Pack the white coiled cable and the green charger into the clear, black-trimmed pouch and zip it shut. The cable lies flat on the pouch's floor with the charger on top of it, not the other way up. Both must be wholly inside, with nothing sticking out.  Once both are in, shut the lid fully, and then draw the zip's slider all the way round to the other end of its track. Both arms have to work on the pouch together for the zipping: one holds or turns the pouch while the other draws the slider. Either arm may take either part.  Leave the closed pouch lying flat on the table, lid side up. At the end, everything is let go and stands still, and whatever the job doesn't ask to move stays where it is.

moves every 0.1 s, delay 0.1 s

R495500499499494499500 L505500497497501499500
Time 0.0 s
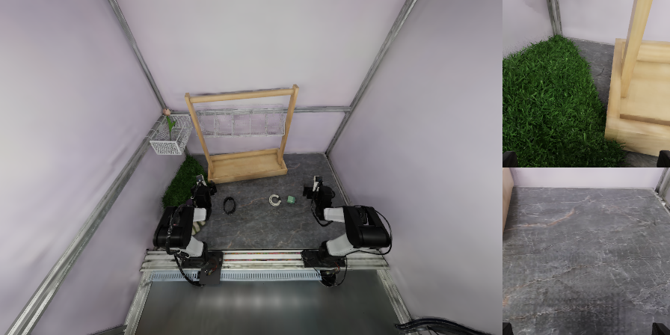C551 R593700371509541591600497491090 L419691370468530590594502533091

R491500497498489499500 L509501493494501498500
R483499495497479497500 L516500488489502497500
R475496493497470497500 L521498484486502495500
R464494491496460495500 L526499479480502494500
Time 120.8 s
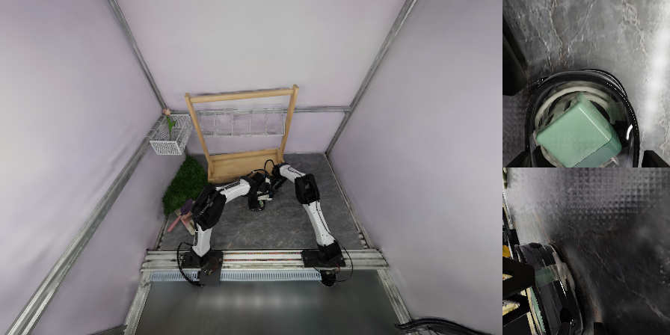C551 R514717357433554449542584534015 L504711346522598501508499400071

R488504494492501500500 L500510497
R490504493492501500500 L500510496
R491504493492501500500 L501510496
R495503495492502500500 L501510496
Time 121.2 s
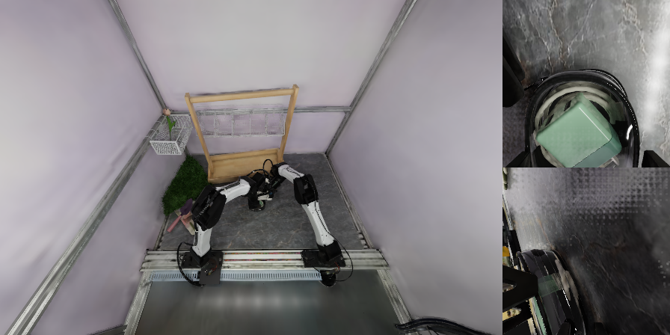C551 R513717358433554449542584534015 L504711346522598501508499400071

R498503496492503500500 L500510497
R503501498492507500500 L500510497
R507498501492511501500 L500510497
R510492504494516501500 L500510497
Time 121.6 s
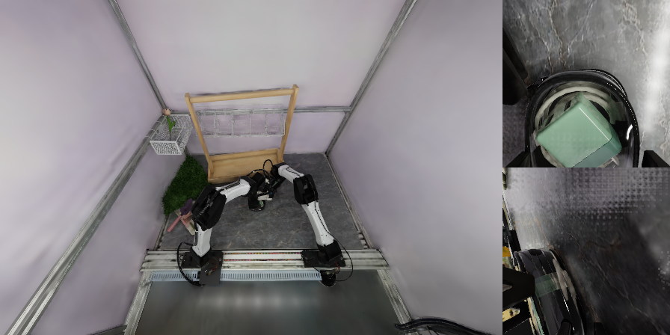C551 R514718356432551448543586528015 L504711346522598501508499400071

R512485512499519501500 L500510497
R505486513501515502500 L500510496
R497487514502509504500 L501510496
R491490511501505505500 L501510496
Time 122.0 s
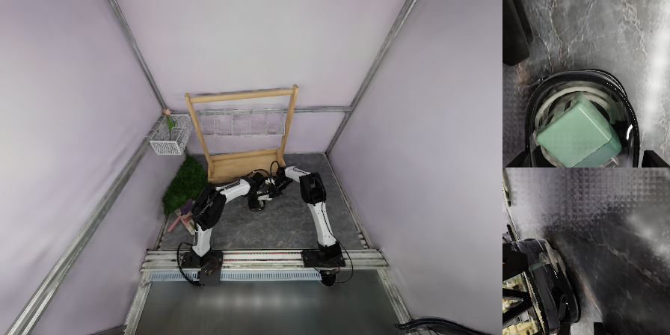C551 R520716359426554458549584522015 L504711346522598501508499400071

R490492505499503504500 L500510497
R490492503498503504500 L500510497
R490492502498502504500 L500510497
R491491501498502504500 L500510497
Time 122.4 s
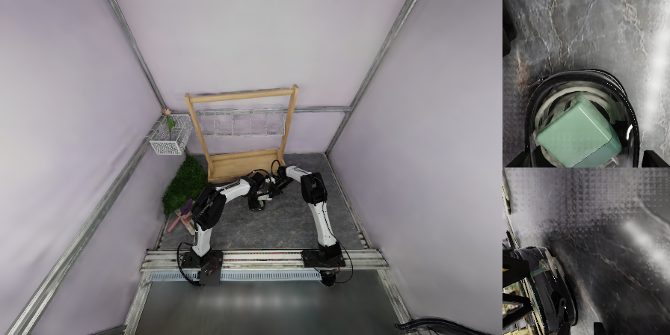C551 R520717360426554460550584522015 L504711346522598501508499400071

R491491501498502504500 L500510497
R491491501498502504500 L500510497
R491491500498502504500 L501510496
R491491500498501505500 L501510496
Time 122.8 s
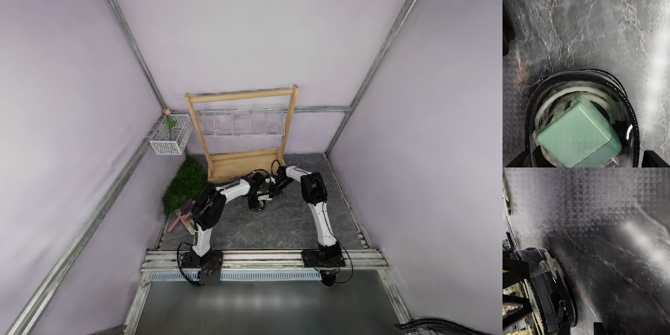C551 R520717360426554460550584522015 L504711346522598501508499400071

R491491500498501505500 L500510496
R491491500498501505500 L500510497
R491491499498501504500 L500510497
R491491500498501504500 L500510497
R491491500498501505500 L500510497
R491491499498501505500 L500510497
R491491500498501504500 L501510496
R491491499498501505500 L501510496
R491491500498501505500 L500510496
R491491500498501504500 L500510497
R491491500498501505500 L500510497
R491491500498501505500 L500510497
R491491500498501505500 L500510496
R491491499498501505500 L500510496
R494488494498502504500 L501505499498500500500
R497486489498503504500 L501499501
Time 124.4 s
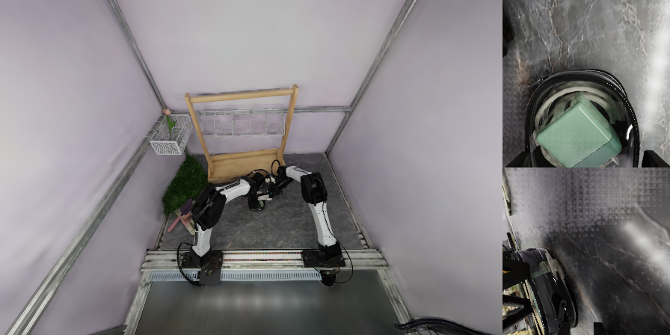C551 R520717360426554460549584521015 L504711346522598501508499400071

R503485485498503504500 L502499502
R506483488500503504500 L503499503
R506485489501502505500 L503499503500507498500
R507489486501502505500 L503499503501514498500
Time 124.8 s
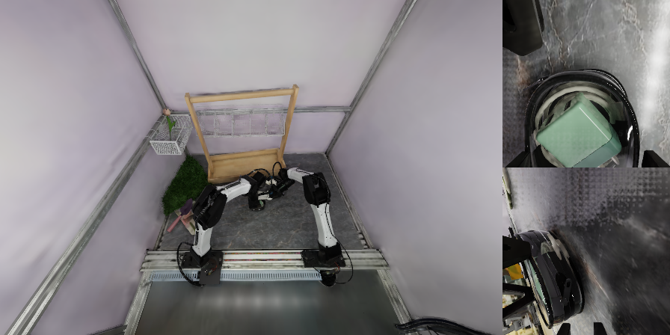C551 R522715353426553459550584519015 L504711346521598499507498400071

R507492484501507505500 L504499502501524498500
R505492482501513505500 L505499501501531498500
R500491485502512505500 L505499499500532498500
R495490493504509505500 L505499495499531498500
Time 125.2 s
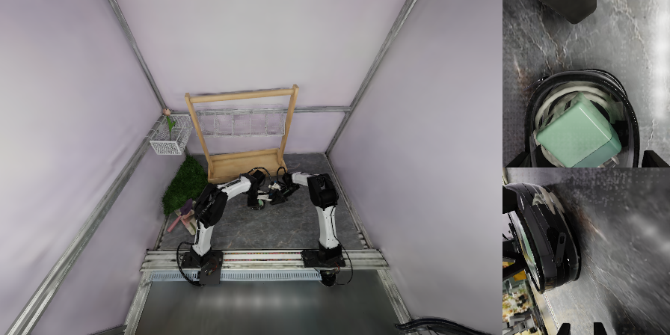C551 R527715343423553463552584514015 L504711349520598497484500401071

R491493501504506505500 L504500492499522498500
R491497498502504505500 L501501490499514499500
R492497499500503505500 L499504489498508500500
R491495499500503505500 L498506489498505500500
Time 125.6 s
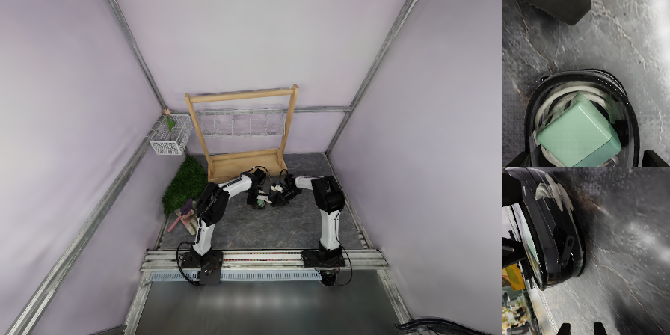C551 R527715343422554469552584514015 L505711349521598495469502405071

R491492501500502505500 L497508488497504501500
R491491500500501504500 L496510487497503502500
R491490501500501504500 L496509488497502502500
R492491500500500504500 L496509488497502502500
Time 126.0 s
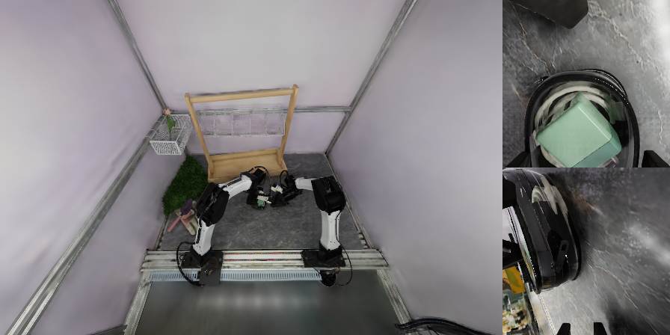C551 R526716343421554470552584514015 L505711349522598495467502406071

R492491500500500504500 L495509488497502502500
R493491500499500504500 L495509488497502502500
R493491500499500504500 L495509488497502502500
R493491500499500504500 L495509488497502502500
R493492500499500504500 L495509488497502502500
R493491500499500504500 L496509488497502502500
R493492500499500504500 L496509488497502502500
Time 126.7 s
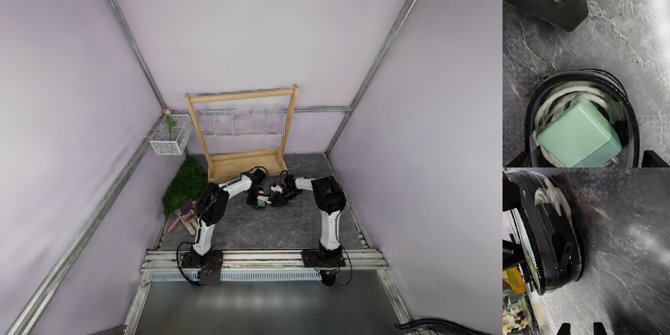C551 R526715343421553470552585514015 L505711349522598495467502406071

R494493500500500504500 L495509488497502502500
R494493500500500503500 L495509488497502502500
R494493500500500503500 L495509488497502502500
R494493500 L496509488497502502500
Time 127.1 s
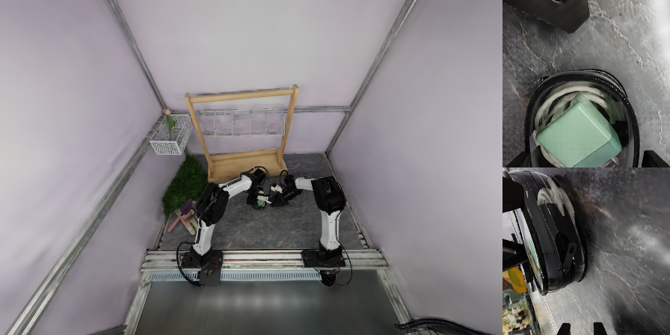C551 R526715343420553470551585514015 L505711349522598495467502406071

R495494500 L496509488497502502500
R495494501 L495509488497502502500
R495494501 L495509488497502502500
R495493501500501503500 L495509488497502502500
R495493501 L496509488497502502500
R495494501 L496509488497502502500
R495494500 L495509488497502502500
R495494500 L495509488497502502500
R495494499 L495509488497502502500
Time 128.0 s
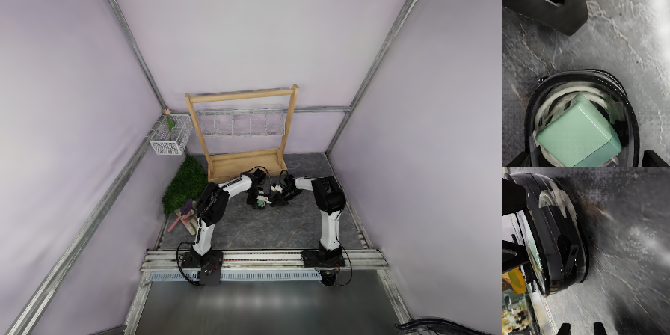C551 R525715343420553471551585514015 L505711349522598495467502406071

R495494499 L496509488497502502500
R495494499 L495509488497502502500
R496494499 L495509488497502502500
R496495499 L495509488497502502500
R496495499 L495509488497502502500
R497496499 L495509488497502502500
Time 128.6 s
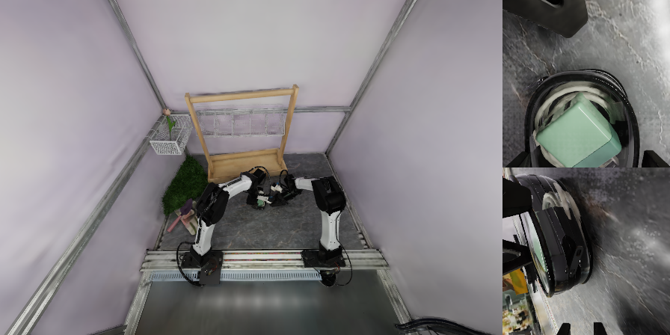C551 R525714343420552471550585514015 L505711349522598495467502406071

R497497499 L496509488497502502500
R498499501 L498510494496501502500
R499501503 L500510500495500503500
R495504505499502502500 L500510499495500503500
R491507507499503502500 L500510499496500502500
R489508508499504502500 L499509497
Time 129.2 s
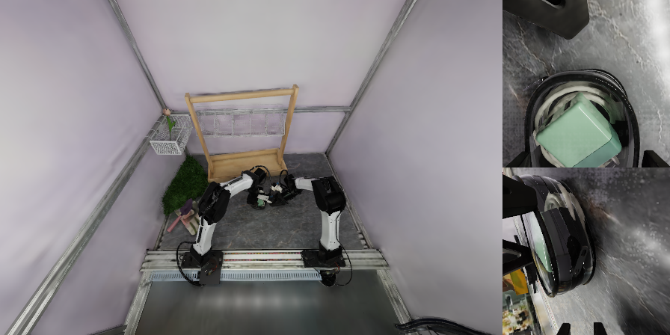C551 R525714344419552472550586514015 L505711349520598492467499406071

R487510505499504501500 L500509498
R489510501498503501500 L500509498
R491509500498503501500 L500509498
R494506501498502501500 L500509498
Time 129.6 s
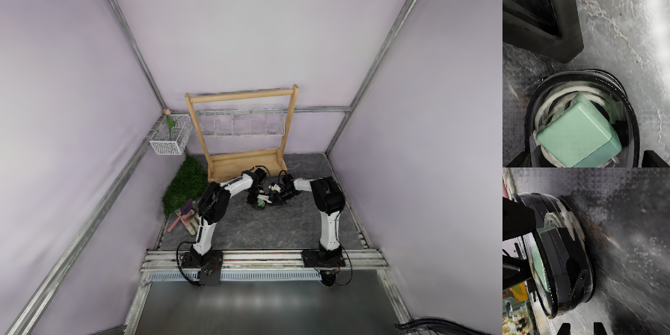C551 R522716345418552475550586513015 L505711349520598492467499406071

R496504501 L500509498
R497503501 L500509498
R497503500 L500509498
R497503500 L500509498
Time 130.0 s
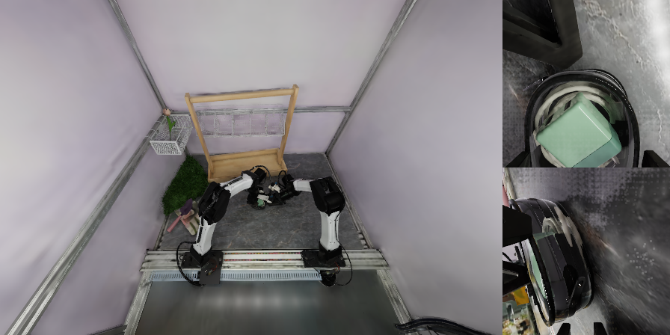C551 R521716345418552475550586512015 L505711349520598492467499406071

R497503500 L500509498
R497503500 L500509498
R497503499 L500509498
R497503499 L500509498
R498503499 L500509498
R498504499 L500509498
R498504499 L500509498
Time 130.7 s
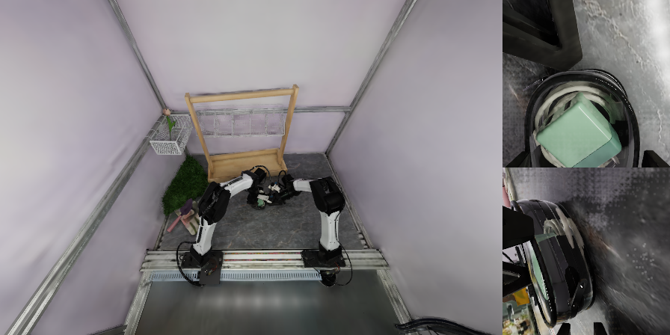C551 R521716346418551476550586512015 L505711349520598492467499406071

R498504499 L500509498
R498504499 L500509498
R499504499 L500509498
R499504499 L500509498
R499504499 L500509498
R500504499 L500509498
R499504499 L500509498
R499504499 L500509498
R499504499 L500509498
R500504499 L500509498
R499504499 L500509498
R500504499 L500509498
R500505499 L500509498
R501506500499502500500 L500509498
R501508500499504500500 L500509498
R501508501498504500500 L500510498
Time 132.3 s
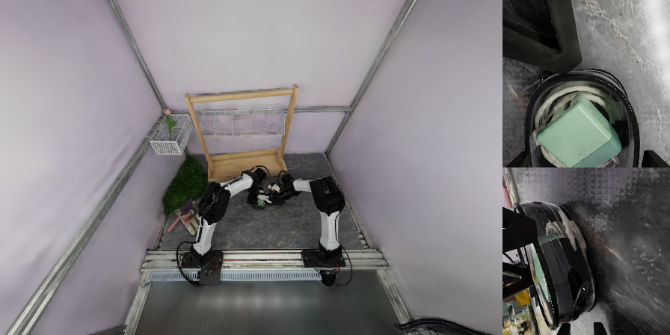C551 R521717346417551476550586511015 L505711349520598492467499406071

R500506503 L500509498
R498502507 L500509498
R497501508 L500509498
R496501509 L500509498
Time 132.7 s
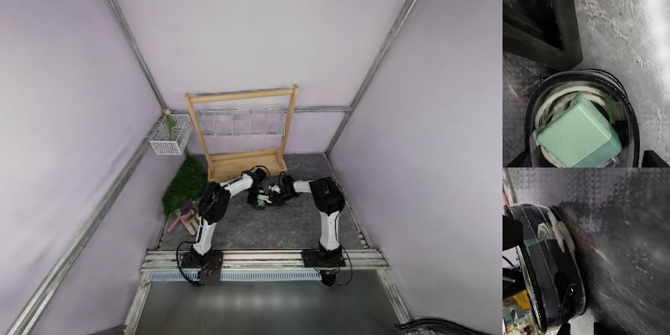C551 R521717346417551478550586509015 L505711349520598492467499406071

R495501511 L500509498
R495501511500492500500 L500509498
R496501510500483500500 L500509498
R498502506500484500500 L500509498
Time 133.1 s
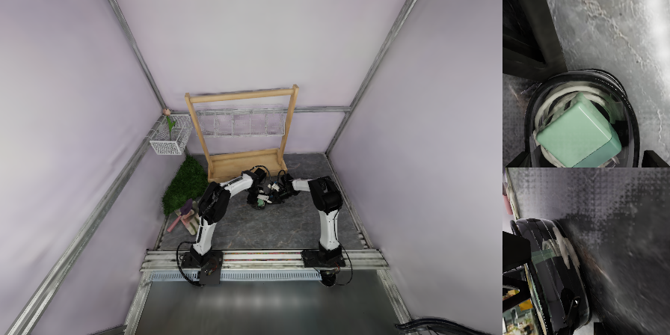C551 R519717350418550473549586511015 L505711349520598492467499406071

R502503497500489499500 L500509498
R503503495502494500500 L501509497
R503504495501497499500 L501509497
R503504496 L501509497
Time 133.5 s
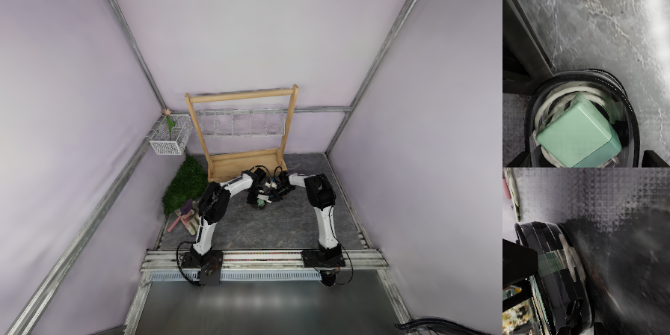C551 R518717351419550468547587517015 L505711349520598492467499406071

R503504496 L501509497
R503504496 L501509497
R503504496 L501509497
R503504496 L501509497
R503504496 L501509497
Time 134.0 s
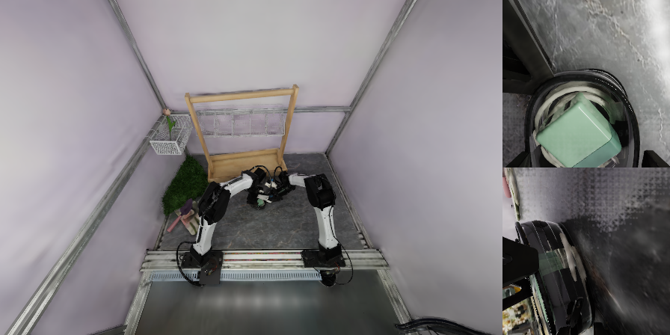C551 R519717351420550467547587517015 L505711349520598492467499406071

R502504497 L501509497
R501504499 L501509497
R501504500 L501509497
R501504500 L501509497
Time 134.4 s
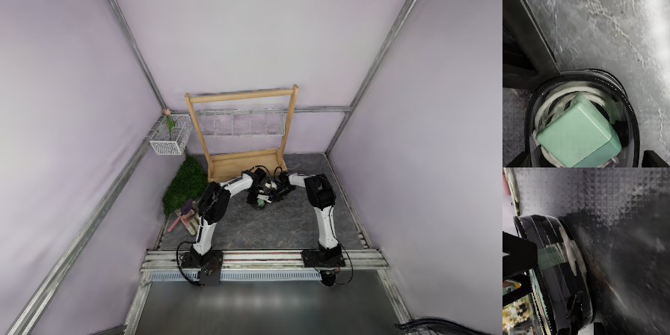C551 R519717350420550466547587516015 L505711349520598492467499406071

R501504500 L501509497
R501504501 L501509497
R501504501 L501509497
R501504501 L501509497
R501504501 L501509497
R501504501 L501509497
R501503501 L501509497
R500502501 L501509497
L501509497
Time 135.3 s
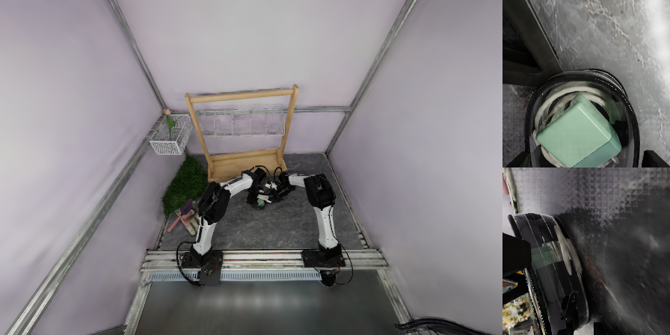C551 R519717350420550466548587515015 L505711349520598492467499406071

L501509497
L501509497
R500501503501496500500 L501509497
R499501505501493500500 L501509497
R498501507500494500500 L501509497
R499500504500496500500 L501509497
R499500503 L501509497
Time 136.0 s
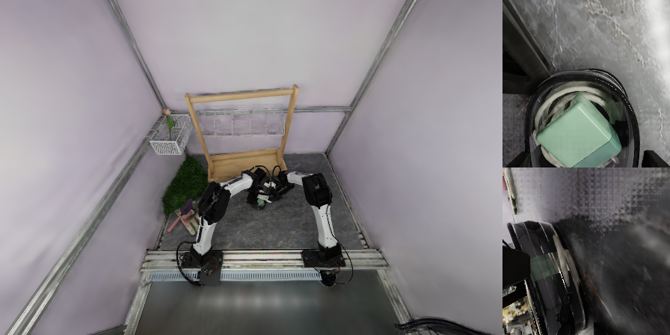C551 R518718352422550462547587518015 L505711349520598492467499406071

R498500504 L501509497
R497500505 L501509497
R496500506 L501509497
R496500506 L501509497
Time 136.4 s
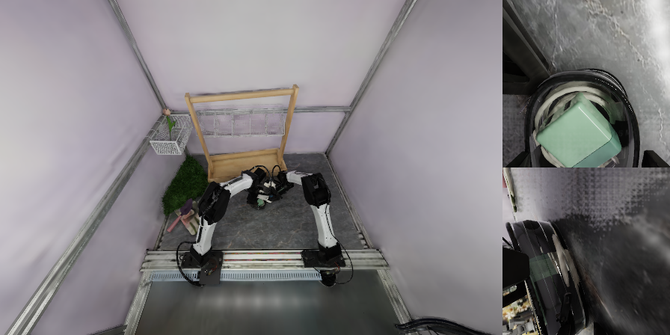C551 R518718352423550461547587517015 L505711349520598492467499406071

R496500506 L501509497
R496500506503500501500 L501509497
R497500506503500501500 L501509497
R497500506503500501500 L501509497
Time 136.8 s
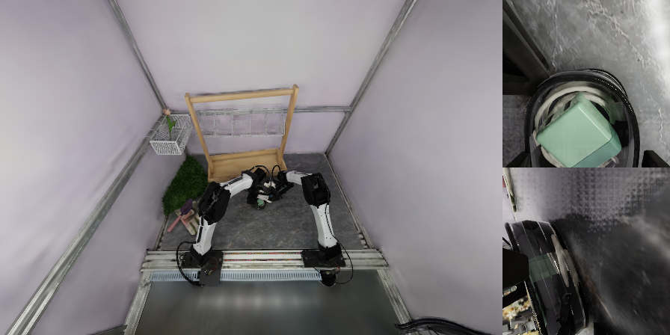C551 R518718352423550460548586516015 L505711349520598492467499406071

R497500506503500501500 L501509497
R496500506503500501500 L501509497
R497500506503500501500 L501509497
R497500506503500502500 L501509497
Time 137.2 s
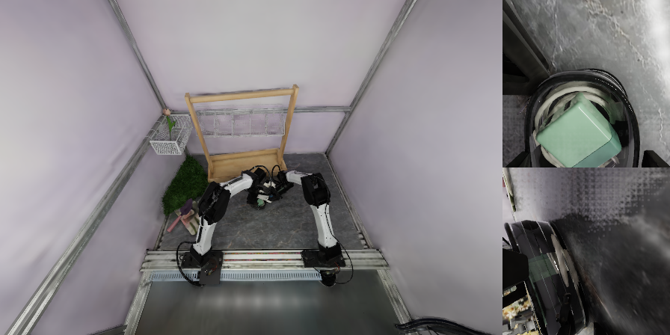C551 R518718352423550460548586516015 L505711349520598492467499406071

R497500506503500502500 L501509497
R496500506503500502500 L501509497
R497500506504500502500 L501509497
R500498503504500502500 L501509497
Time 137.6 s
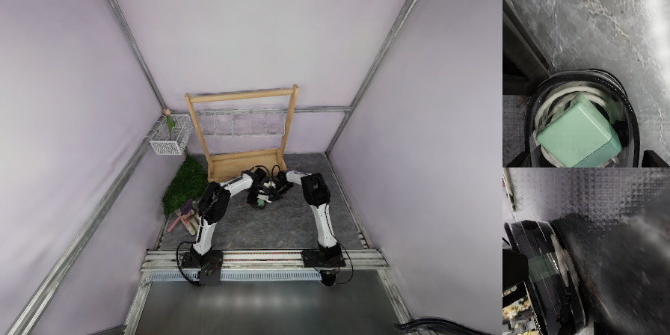C551 R518718352423550460548586516015 L505711349520598492467499406071

R504497500504500502500 L501509497
R510494502504502502500 L501505497
R516491503503504501500 L501502497500500500500
R521488503503506500500 L501500498
R525484504503509499500 L501498498
